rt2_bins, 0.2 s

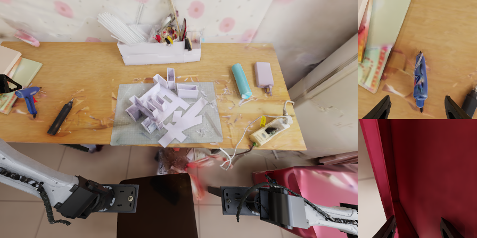R -37 -579 346, 1 -54 -84, 7 -84 54, 60. L 366 654 852, 48 11 -87, 21 -98 -1, 73. Camera 56 -1 1291, 40 1 -92, 2 -100 -1

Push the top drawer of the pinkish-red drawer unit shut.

0 128 128 127 128 128 128 90 128 129 126 127 127 127 57
